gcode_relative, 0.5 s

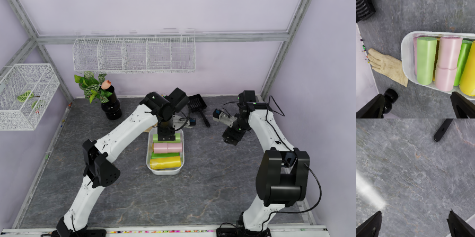R 377 -294 149, 30 15 -94, 80 -58 16, 79. L 387 -22 186, 40 0 -92, -92 -2 -40, 91. Camera -126 -67 871, 63 0 -77, -1 -100 -1

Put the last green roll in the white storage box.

M2
